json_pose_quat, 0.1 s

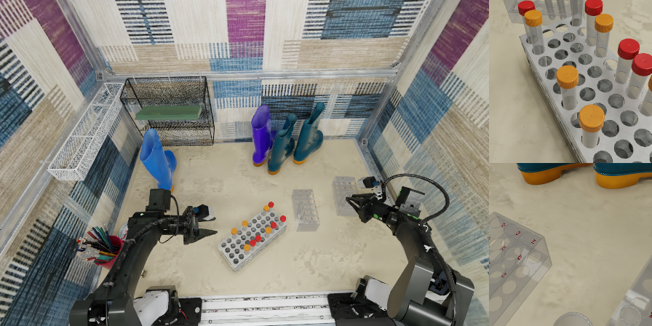R 310 -327 150, 73 48 -48, 52 -85 -5, 14. L 214 163 174, 18 -85 -50, -98 -17 -7, 41. Camera -107 58 887, 63 -1 -78, -3 -100 -1
{"right": {"position": [0.310, -0.327, 0.150], "rotation": [0.161, -0.831, -0.221, -0.484], "gripper": 0.014}, "left": {"position": [0.214, 0.163, 0.174], "rotation": [0.299, 0.651, -0.570, 0.402], "gripper": 0.041}}

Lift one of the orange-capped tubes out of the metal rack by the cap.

{"right": {"position": [0.313, -0.342, 0.162], "rotation": [0.135, -0.819, -0.218, -0.513], "gripper": 0.011}, "left": {"position": [0.200, 0.167, 0.159], "rotation": [0.323, 0.667, -0.557, 0.375], "gripper": 0.042}}
